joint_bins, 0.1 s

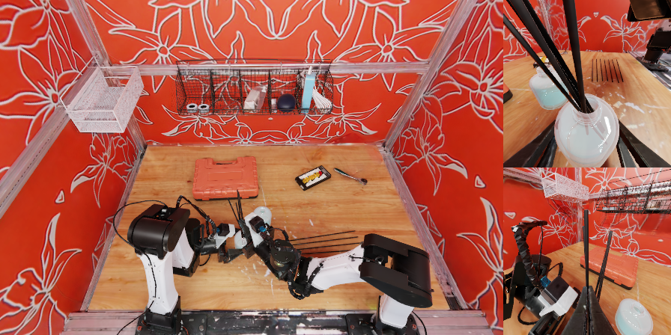R joints 69 103 41 60 30 0, 248 99 175, 78 62 -3, 62 -78 2, 2. L joints -11 114 16 74 66 23, 251 102 42, 21 -96 -17, -98 -21 0, 67. Camera -130 69 877, 65 0 -76, 0 -100 0

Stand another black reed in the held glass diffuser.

128 129 127 130 128 128 0 128 128 128 128 128 128 163
